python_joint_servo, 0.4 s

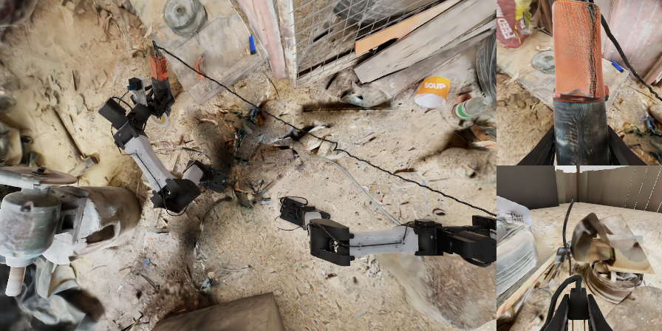R joints -68 92 75 7 0 0, 194 -714 335, 37 -91 -16, -93 -38 0, 21. L joints 60 68 63 -43 52 40, 259 415 265, 89 -4 -46, -3 -100 3, 52. Camera 158 -122 1091, -5 17 -98, 34 -92 -18
right.servo_j([-1.189, 1.607, 1.313, 0.130, -0.002, -0.005])
right.gripper.move(0.021)
left.servo_j([1.052, 1.186, 1.102, -0.755, 0.913, 0.690])
left.gripper.move(0.052)

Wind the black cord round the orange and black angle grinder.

right.servo_j([-1.189, 1.607, 1.313, 0.126, -0.002, -0.005])
right.gripper.move(0.000)
left.gripper.move(0.011)
